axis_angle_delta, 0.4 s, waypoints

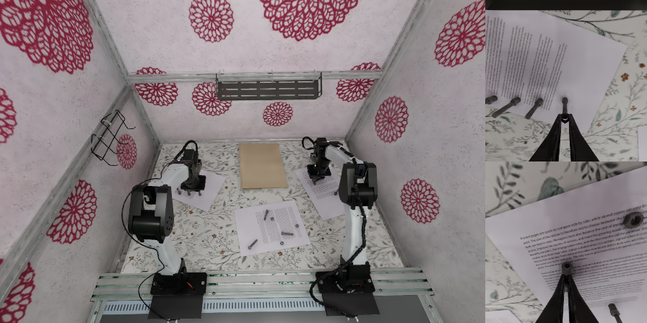R 454 -300 17, 2 0 -100, 0 -100 0, 6. L 383 278 67, 24 -2 -97, -7 -100 0, 12. Camera -125 61 880, 63 0 -77, -1 -100 -1

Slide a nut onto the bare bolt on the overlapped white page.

right position: -0.1 0.0 0.0; rotation: -0.45 -0.72 0.53 0.7; gripper: 2.5
left position: 0.4 0.1 0.5; rotation: -0.07 -1.00 0.00 18.3; gripper: 0.0
